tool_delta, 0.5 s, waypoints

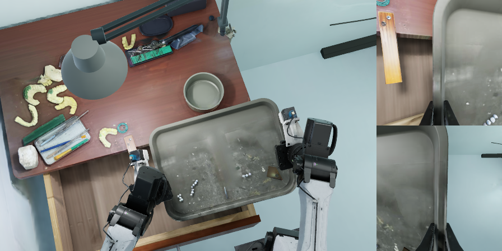R 258 1194 321, -13 87 47, 97 1 25, 15. L -76 1259 245, 23 79 56, 91 -38 16, 14. Camera 1354, 0 95 30, 100 0 0

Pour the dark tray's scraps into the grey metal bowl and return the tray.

R515500479497516495486 L514504489501515504486
